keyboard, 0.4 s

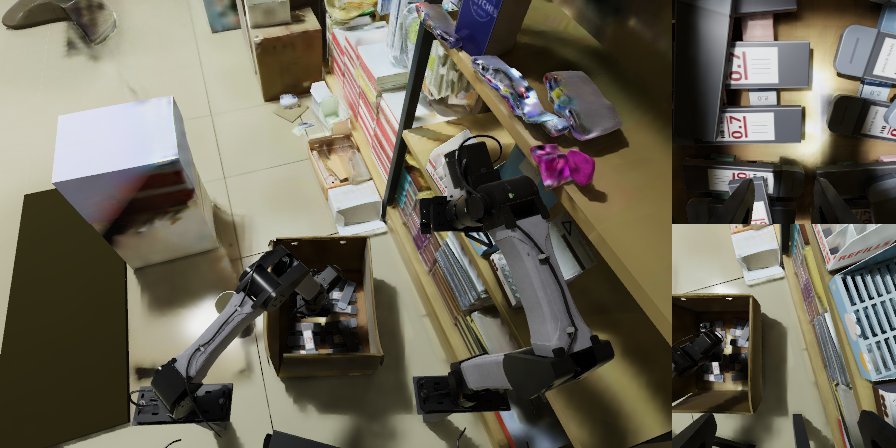R 234 669 452, -2 88 48, 100 0 4, 92. L -51 1249 470, 1 99 12, 100 -2 6, 40. Camera 837, 1 84 55, 100 -1 0

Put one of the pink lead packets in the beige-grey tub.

L> f1 w1 x1
